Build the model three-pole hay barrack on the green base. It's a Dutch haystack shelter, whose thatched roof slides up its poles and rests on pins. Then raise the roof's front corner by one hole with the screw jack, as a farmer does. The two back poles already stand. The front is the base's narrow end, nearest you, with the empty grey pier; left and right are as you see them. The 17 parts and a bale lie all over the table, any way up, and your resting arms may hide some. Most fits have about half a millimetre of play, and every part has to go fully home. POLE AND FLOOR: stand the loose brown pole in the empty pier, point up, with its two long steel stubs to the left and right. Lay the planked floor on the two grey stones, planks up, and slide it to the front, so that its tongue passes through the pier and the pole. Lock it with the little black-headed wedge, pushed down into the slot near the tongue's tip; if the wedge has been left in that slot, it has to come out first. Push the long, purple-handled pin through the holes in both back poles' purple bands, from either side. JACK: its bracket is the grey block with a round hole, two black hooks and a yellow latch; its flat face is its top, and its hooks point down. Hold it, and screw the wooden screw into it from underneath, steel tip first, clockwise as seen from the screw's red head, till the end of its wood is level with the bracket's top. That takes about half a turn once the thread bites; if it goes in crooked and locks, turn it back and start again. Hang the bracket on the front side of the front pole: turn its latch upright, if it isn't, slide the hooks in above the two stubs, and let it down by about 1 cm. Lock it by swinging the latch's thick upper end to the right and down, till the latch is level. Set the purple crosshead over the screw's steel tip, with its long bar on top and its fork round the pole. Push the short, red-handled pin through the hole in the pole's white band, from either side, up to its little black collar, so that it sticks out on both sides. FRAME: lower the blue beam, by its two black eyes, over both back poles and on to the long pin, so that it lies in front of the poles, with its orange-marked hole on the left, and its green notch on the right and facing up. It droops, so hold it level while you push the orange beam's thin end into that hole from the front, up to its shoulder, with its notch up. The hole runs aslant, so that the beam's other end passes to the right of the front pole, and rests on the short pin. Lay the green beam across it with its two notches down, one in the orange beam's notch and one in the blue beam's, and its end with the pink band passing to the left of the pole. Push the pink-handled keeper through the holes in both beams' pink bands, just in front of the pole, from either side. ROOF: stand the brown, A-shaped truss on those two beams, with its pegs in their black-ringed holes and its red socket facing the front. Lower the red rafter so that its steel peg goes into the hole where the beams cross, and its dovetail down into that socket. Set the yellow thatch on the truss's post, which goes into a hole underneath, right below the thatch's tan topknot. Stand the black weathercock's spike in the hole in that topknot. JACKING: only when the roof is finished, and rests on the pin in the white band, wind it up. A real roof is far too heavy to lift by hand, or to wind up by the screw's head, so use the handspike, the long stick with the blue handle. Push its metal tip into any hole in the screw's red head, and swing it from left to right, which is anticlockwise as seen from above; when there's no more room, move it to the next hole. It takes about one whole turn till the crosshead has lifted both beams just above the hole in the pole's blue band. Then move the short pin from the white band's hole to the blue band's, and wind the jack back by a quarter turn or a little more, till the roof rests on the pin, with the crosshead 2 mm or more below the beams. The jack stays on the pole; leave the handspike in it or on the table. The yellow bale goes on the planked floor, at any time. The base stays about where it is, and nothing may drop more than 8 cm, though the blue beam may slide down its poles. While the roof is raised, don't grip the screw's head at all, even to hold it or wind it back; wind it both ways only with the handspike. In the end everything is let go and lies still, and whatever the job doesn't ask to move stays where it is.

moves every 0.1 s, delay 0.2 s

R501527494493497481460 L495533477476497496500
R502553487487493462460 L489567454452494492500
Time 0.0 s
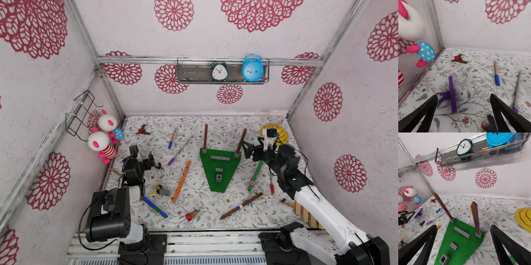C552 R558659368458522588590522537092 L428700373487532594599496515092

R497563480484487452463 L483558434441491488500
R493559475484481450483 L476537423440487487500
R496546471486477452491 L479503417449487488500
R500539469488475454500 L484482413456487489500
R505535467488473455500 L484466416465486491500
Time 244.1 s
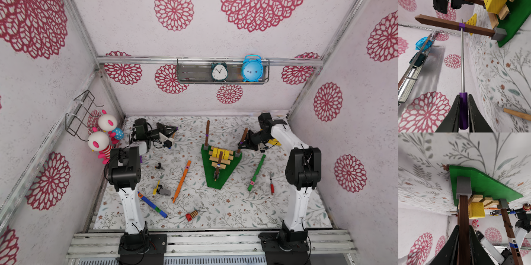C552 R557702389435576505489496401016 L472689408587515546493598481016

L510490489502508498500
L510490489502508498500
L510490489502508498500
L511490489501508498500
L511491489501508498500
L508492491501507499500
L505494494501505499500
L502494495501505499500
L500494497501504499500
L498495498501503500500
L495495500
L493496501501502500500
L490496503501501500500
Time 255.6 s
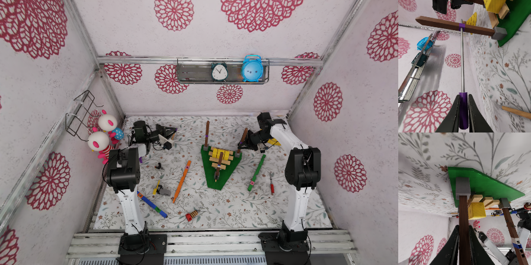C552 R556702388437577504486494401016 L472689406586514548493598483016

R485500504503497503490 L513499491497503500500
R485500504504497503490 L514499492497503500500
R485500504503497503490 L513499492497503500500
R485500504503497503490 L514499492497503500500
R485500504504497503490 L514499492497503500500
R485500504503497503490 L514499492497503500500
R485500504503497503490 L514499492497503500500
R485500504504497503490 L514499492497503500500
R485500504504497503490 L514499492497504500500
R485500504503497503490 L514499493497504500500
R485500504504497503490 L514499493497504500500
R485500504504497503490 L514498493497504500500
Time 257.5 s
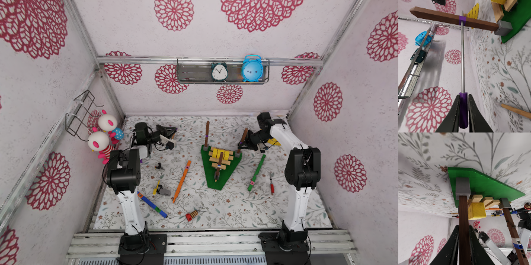C552 R556702388437578504486494401016 L472689407582515556494598482016

R484500504504496503490 L563498474497516498500
R481500503504496503490 L559498473497518498500
R479500503504496503490 L557498472497519498500
R479500503504496503490 L557498471497519498500
R479500503504496503490 L557498471497519498500
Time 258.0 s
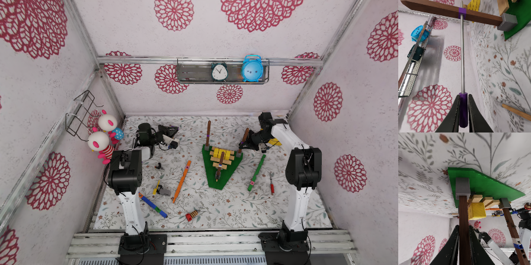C552 R558702388437578505485494401016 L474689408578516561494598482016

R479500503504496503490 L557498471497519498500
R479500503504496503490 L557498471497519498500
R479500503504496503490 L557498471497519498500
R479500503504496503490 L557498471497519498500
R479500503504496503490 L557498471497519498500
R479500503504496503490 L557498471497519498500
R479500503504496503490 L557498471497519498500
R479500503504496503490 L500500500500500500500
R479500503504496503490
R479500503504496503490 L503500499
R479500503504496503490 L504500499
R479500503504496503490 L504500499500501500509
R479500503504496503490 L504500499
R479500503504496503490 L504500499
R479500503504496503490 L504500499
R479500503504496503490 L504500499
R479500503504496503490 L506502494499506500500
R479500503504496503490 L508504490498512500500
R479500503504496503490 L508504489498514500500
R479500503504496503490 L508504490498515500500
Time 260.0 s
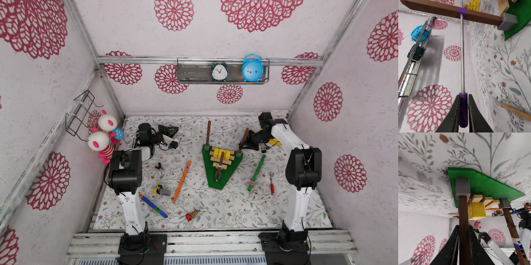C552 R558702388437578505485494401016 L474689408578516560494598482016

R479500503504496503490 L507505492498515499500
R479500503504496503490 L507506492497516499500
R479500503504496503490 L506507491497516498500
R479500503504496503490 L506507490497516498500
R479500503504496503490 L505507489497515498500
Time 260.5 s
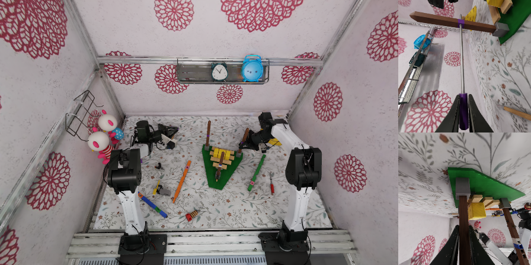C552 R558702388437578505485494401016 L474688407584517551491598484016

R479500503504496503490 L505507489496515498500
R479500503504496503490 L505508489496515498500
R479500503504496503490 L504508489496515498500
R479500503504496503490 L503505494497512498500
R479500503504496503490 L501502498498510498500
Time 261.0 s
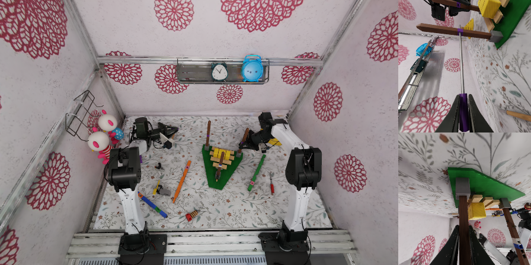C552 R558702388437578505485494401016 L474688406590517541489598485016

R479500503504496503490 L501503499498507498500
R479500503504496503490 L501502498498505498500
R479500503504496503490 L501503498499503499500
R479500503504496503490 L501503499498503499500
R479500503504496503490 L501503499498502499500
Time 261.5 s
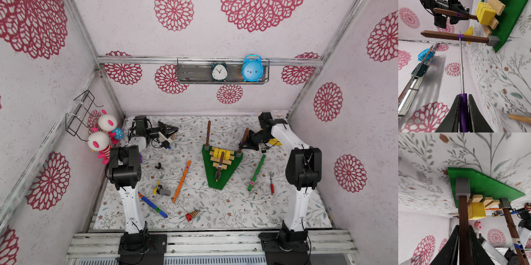C552 R558702388437578505485494401016 L474688406593516533488598486016

R479500503504496503490 L501503500498502499500
R479500503504496503490 L501503500498502499500
R479500503504496503490 L501503500498502499500
R479500503504496503490 L501503500498502499500
R479500503504496503490 L501503500498502499500
R479500503504496503490 L501503500498502499500
R479500503504496503490 L501503500498502499500
R479500503504496503490 L501503500498502499500
R479500503504496503490 L502498501499502497500
R479500503504496503490 L503494502500502494500
R479500503504496503490 L503494502500502493500
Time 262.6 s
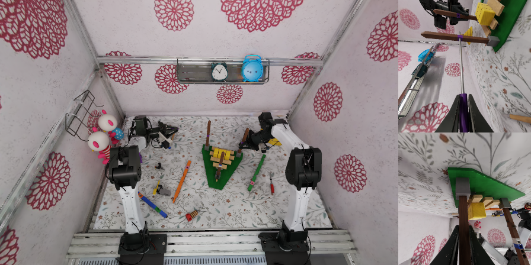C552 R558702389437578505485494401016 L474688406593516533488598487016

R479500503504496503490 L503495502500501494500
R479500503504495503490 L501499503500499496500
R479500503504495503490 L501504502499499497500
R479500503504495503490 L500504503
R479500503504495503490 L500504504
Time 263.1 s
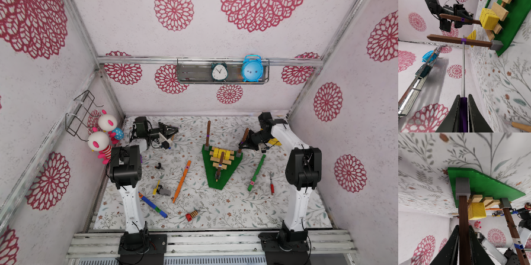C552 R558702389437578505485494401016 L475687405595510531494599486016

R479500503504495503490 L500504504
R479500503504495503490 L500504504
R479500503504495503490 L500504505498498500500
R479500503504495503490 L500504505498498500500
R479500503504495503490 L499504505498498500500
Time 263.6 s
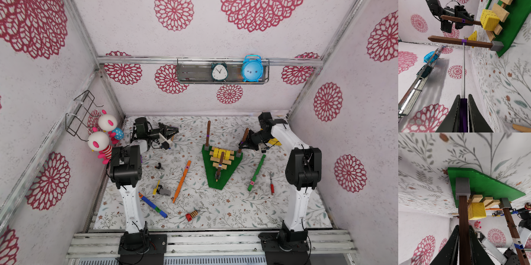C552 R558702389437578505485494401016 L475687404595508530495599487015

R479500503504495503490 L499503505498497500500
R480500503504495503490 L498502505499497500500
R480500503504495503490 L497500505500497501500
R480500503504495503490 L496501505500497501500
R481500502504495503490 L488501508500494501500
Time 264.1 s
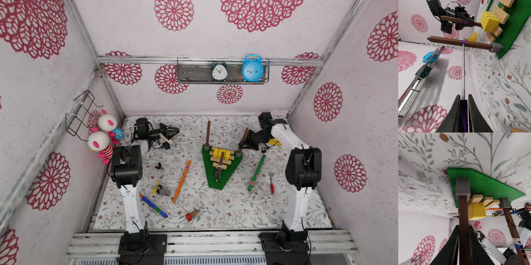C552 R558702389437578505485494401016 L477688404596508528496599485015

R484501502503496504490 L484501510500493501500
R486501502503496504490 L485501510501493501500
R489501501503496503490 L487501510501493502500
R492500501502496503490 L490501509501494502500
R495500500502496503490 L493501508501495502500
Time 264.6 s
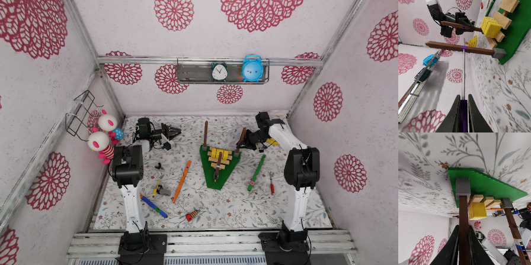C552 R554702389437578505485495401015 L478688403596507526496599485015

R496500500502497503490 L495500507501496501500
R497500500502497503490 L495500507501496501500
R497500499502497503490 L496499506501496501500
R497500499502497503490 L496499506501497501500
R497500499502497503490 L496499505501497501500
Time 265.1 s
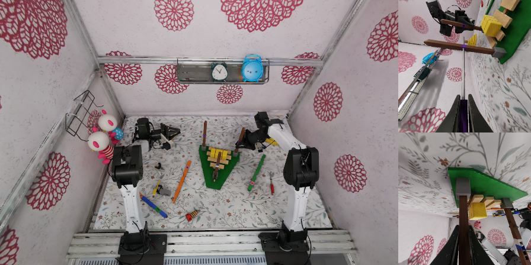C552 R553702389437578505486495401015 L478688403596508527496599484015

R497500499502497502490 L496499505501497501500
R497500499502497502490 L497499504
R498500499501497502490 L497498504
R498500499501498502490 L497498503
L498498502
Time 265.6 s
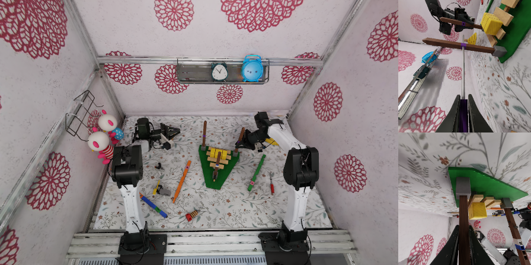C552 R553702390436577505486495401015 L477689404595509529496599484015

L498498502
L498498502
L499498501
L499498501
L499498501
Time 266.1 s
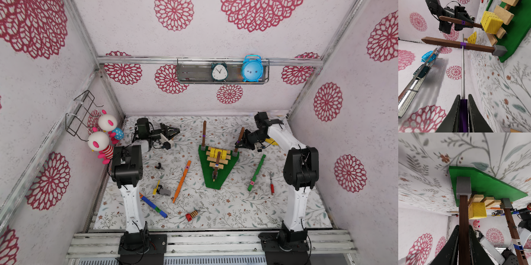C552 R553702390435576505488497401015 L477689404595509530496599484015

L500498501
L500498500
R500500498 L500498500
L500498500
L500498500
L500498500
L500498500501500500514
L500498500501500500507
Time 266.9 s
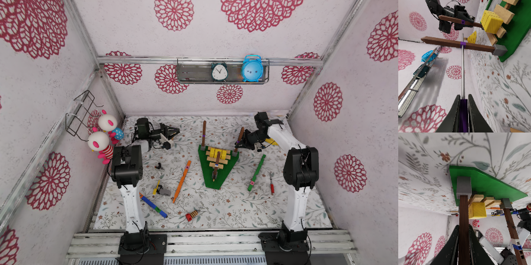C552 R552702390435576505489497401015 L477689405595509530496599484015

L504498494500504499500
L516500485498510497500
R502500499 L518501483498511497500
R502500499 L517501483498511497500
R502500499 L513501485497509497500
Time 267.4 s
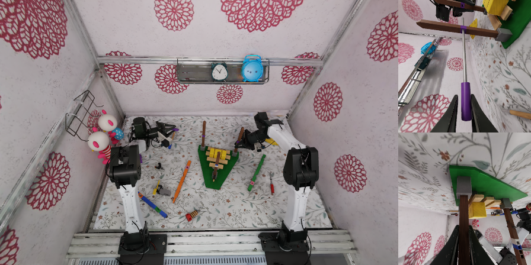C552 R552702390434575505489497401015 L472688409591510540494599487023

L505497494501501498500
L498494503505493498500
L495494506506489498500
L494492508507487499500
L494491508507486499500
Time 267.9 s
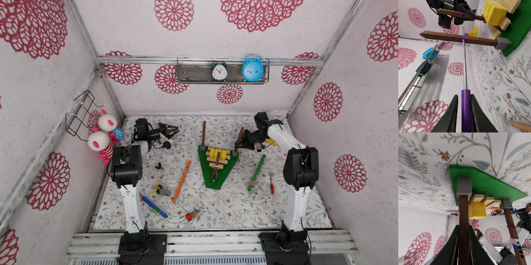C552 R552702390434575505489497401015 L475688407593508536496599488023

L494490508508486499500
L494488508508486499500
L493485508509486499500
L492485507509486499500
L492484507509485499500
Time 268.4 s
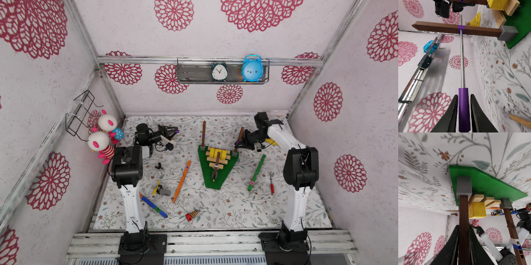C552 R552702390434575505489497401015 L474690408587505548498600492023

L493484506508486499500
L494483506508486500500
L496486503507489500500
L497489501505492500500
L497489501504494500500
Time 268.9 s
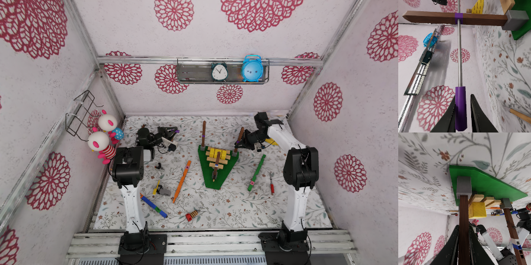C552 R552702390434575505489497401015 L473691409581502559499600497023

L496488501503495500500
L496488502503496500500
L496488501503496500500
L497488501503497500500
L497488501503497500500
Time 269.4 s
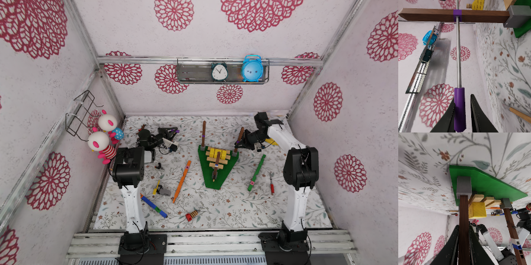C552 R552702390434575505489497401015 L473691409579502562499600498023

L497488501503497500500
L498492501502498500500
L499498501
L499501500
hold
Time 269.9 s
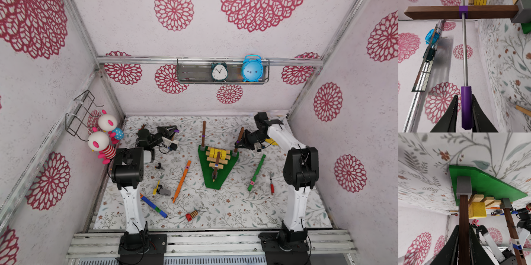C552 R552702390434575505489497401015 L473688409577500564499600501023

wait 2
L500501500500500500495
L500501500500500500495
L500501500500500500495
L500501500500500500495
L500501500500500500495
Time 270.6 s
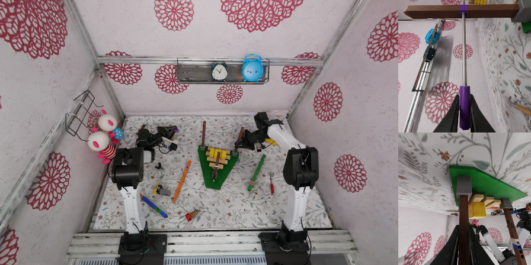C552 R552702390434575505489497401015 L473688409577500564499600501018

L500501500500500500495
L500502500500500500495
L500502500500500500495
L500502500500500500495
L500502500499500500509
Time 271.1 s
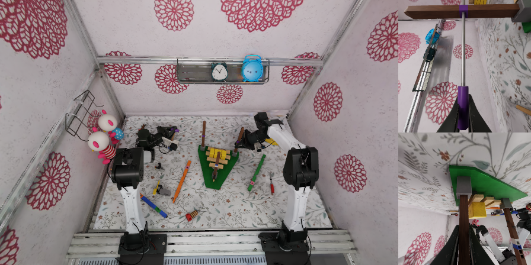C552 R552702390434575505489497401015 L473688409577500564499600502013

hold
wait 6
L503501501500500500500
L506500501501499500500
L510500500
L512500499
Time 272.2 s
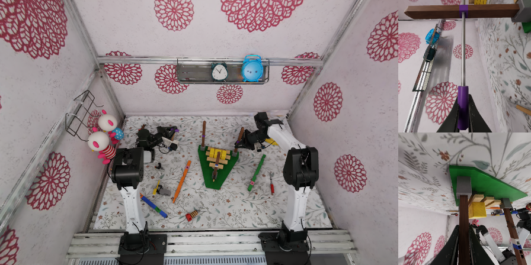C552 R552702390434575505489497401015 L473688409577500564499600502013

L512499498
L512498498
L512497498
L513496497
L513496496502501500500
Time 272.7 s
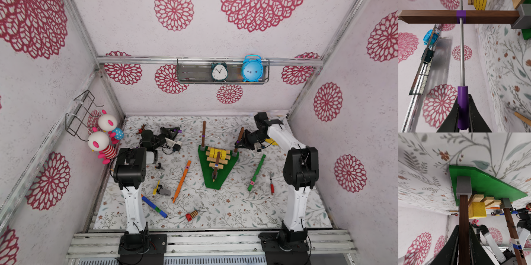C552 R552702390434575505489497401015 L477689408576501565499600500013

L514496495
L511495495502502501500
L510495496502502501500
L510495496502502501500
L509495496502502501500
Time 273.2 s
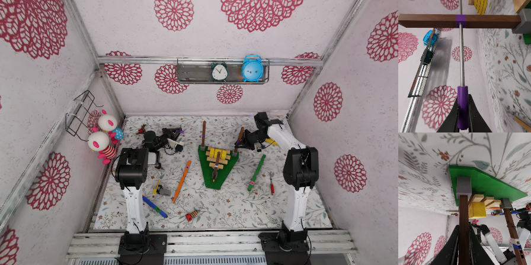C552 R552702390434575505489497401015 L479690408576500565500600500013

L509495496502502501500
L509495496502503501500
L508495497502502501500
L507496497502502501500
L501497499
L496497500
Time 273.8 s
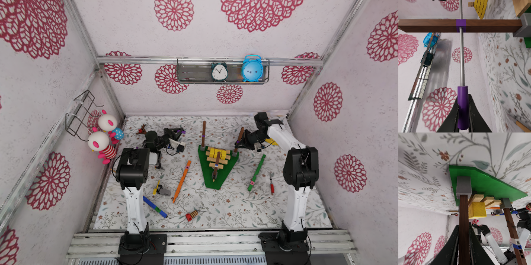C552 R552702390434575505489497401015 L482689407577500564499600500013

L495498501
L496498500
L497498500
L497498500
L497498500
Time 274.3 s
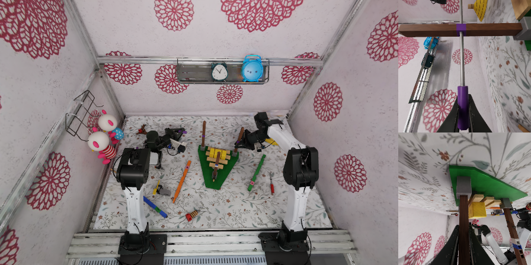C552 R552702390434575505489497401015 L483689407577500564499600501013

L498498501
L498499501
L498499501
L498499501
L498499501
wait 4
L503499502
L506499502500497500500
L510499501
L512499501
L515500500
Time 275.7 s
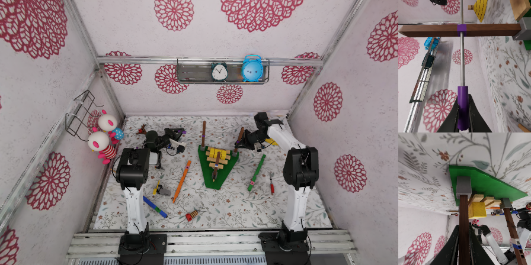C552 R552702390434575505489497401015 L483688406577500564499600501013

L517500499
L517501498
L517501498
L517501497500501500500
L516501496
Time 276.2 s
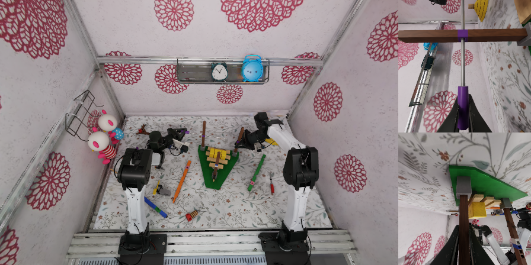C552 R552702390434575505489497401015 L487688406576500565498600501013

L512501497
L509501498
L507501498
L506501499
L506500499
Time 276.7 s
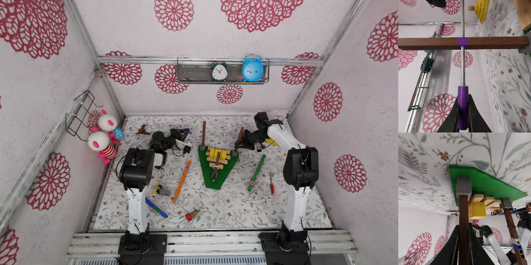C552 R552702390434575505489497401015 L490688405576501564498600501013

L506501498
L505501499
L503500499
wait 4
R499500500
R499500500500500500514
R499500500500500500514
R499500500500500500512
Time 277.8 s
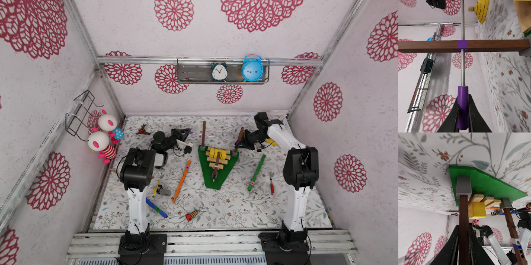C552 R552702389434575505489497401016 L491688405577501564498600501013

R500501506505499500500
R500501506505498500500
R500501506505498499500
R508493500503497499500
R516484493501496499500
R522478495501497499500
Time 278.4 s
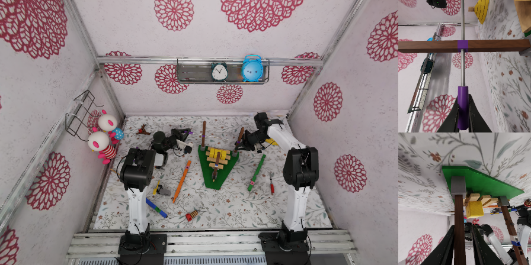C552 R552702388434575502488492401029 L491688405577500564498600501013

R525473499502499500500
R523476505504501500500
R522481509506502500500
R517488510506502499500
R514493512506502498500
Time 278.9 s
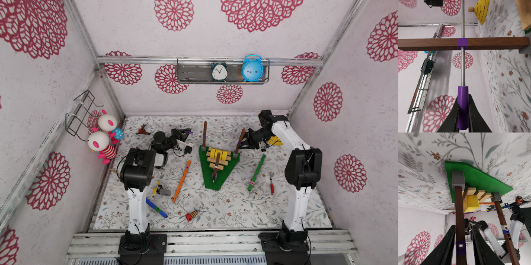C552 R556695385433575499491490401029 L492688405577500564498600501013

R512495512507501498500
R511496513507501498500
R511496513507501498500
R511496513507501498500
R510497513507501498500
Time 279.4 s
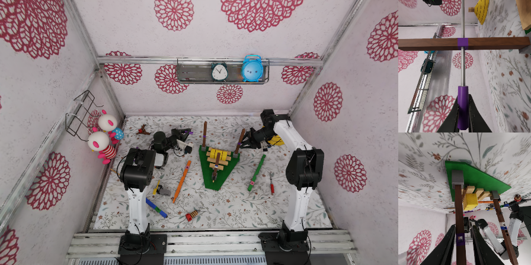C552 R557694385433574499490490401029 L492688405577500564498600501013

R508500512507501498500
R505502511506501498500
R503503509505500498500
R502504506503500498500
R502504504
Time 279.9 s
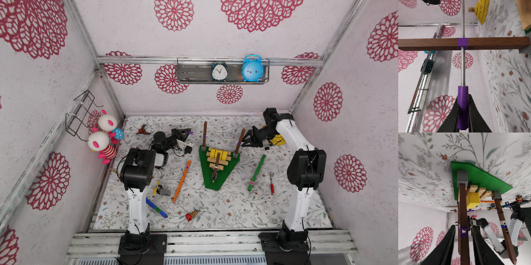C552 R559691387433574503490494401029 L492688405577500564498600501013

R501504502
R501504501
R500503500
R500503499
R500503499
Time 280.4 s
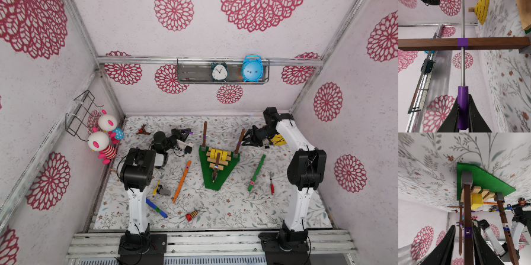C552 R559692388434575505490497401029 L492688405577500564498600501013

R500503499
R500503499
R500503499
R500502499
R500502499
R500502499
R500502499
R512506528516499494500
R523510558534498488500
R527491570544499485500
R527470570547500484500
R520436565550502485500
R515409560554502485500
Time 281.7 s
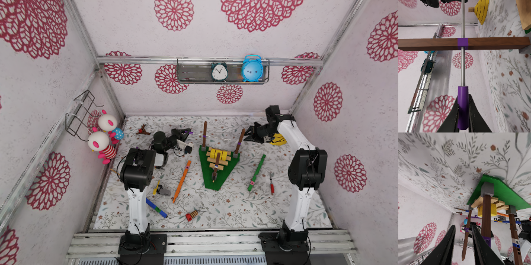C552 R565693400441577523491522403029 L492688405577500564498600501013

R502385552560501485500
R490374545563500484500
R471377532563500485500
R454387520561498486500
R450387506562502489500
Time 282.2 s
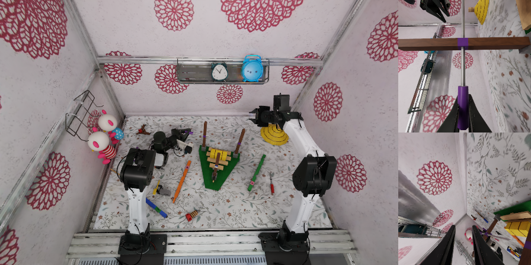C552 R568665418453559566499574433029 L492688405577500564498600501013

R455377496566506492500
R467374481569513498500
R476370467571518504500
R490386448567522512500
R502399434564525520500
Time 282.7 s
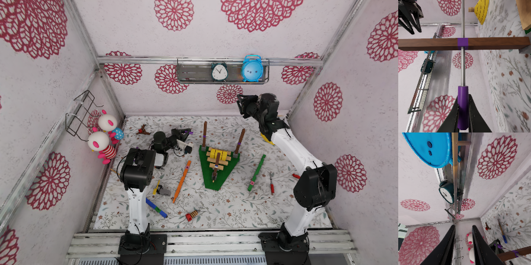C552 R546637417457513589512599491029 L492688405577500564498600501013

R513434423549523526500
R520459417538520530500
R512500433519514526500
R502529454506510520500
R497548477496507515500
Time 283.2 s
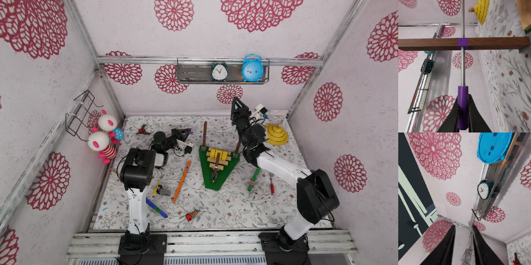C552 R539626396478463591501593538029 L492688405577500564498600501013

R495561492490506511500
R495570498486505509500
R495574497484505508500
R496574491484505506500
R496573487485505505500
